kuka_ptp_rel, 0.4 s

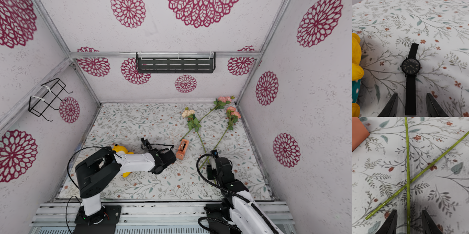R joints 12 43 7 -12 2 4, 218 -262 27, 67 10 -73, 15 -99 0, 33. L joints -56 113 62 -35 -56 -85, 298 103 43, 71 43 -55, 50 -86 -2, 38. Camera -61 -60 797, 64 -1 -77, -1 -100 0

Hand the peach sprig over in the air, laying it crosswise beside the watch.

R: PTP_REL {A1 0.25, A2 -0.15, A3 -0.09, A4 -0.10, A5 0.08, A6 0.12}
R: GRIP(33.0)
L: PTP_REL {A1 -0.01, A2 -1.55, A3 0.80, A4 -2.38, A5 0.00, A6 0.00}
L: GRIP(38.7)
